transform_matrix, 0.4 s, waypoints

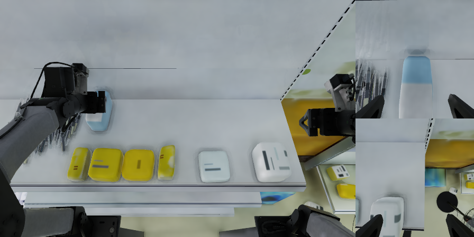R 261 -357 202, 48 3 -88, 2 -100 -2, 88. L 389 325 120, 65 0 -76, 0 -100 0, 88. Camera -17 31 715, 49 0 -87, 0 -100 0
right matrix: 0.876 0.020 0.483 0.261 0.007 -1.000 0.028 -0.357 0.483 -0.021 -0.875 0.202; gripper: 0.088
left matrix: 0.764 0.000 0.645 0.389 -0.002 -1.000 0.002 0.325 0.645 -0.003 -0.764 0.120; gripper: 0.088

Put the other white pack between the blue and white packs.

right matrix: 0.873 0.020 0.487 0.261 0.008 -1.000 0.027 -0.357 0.487 -0.019 -0.873 0.203; gripper: 0.089
left matrix: 0.751 -0.009 0.660 0.394 -0.006 -1.000 -0.006 0.326 0.660 0.001 -0.751 0.090; gripper: 0.089
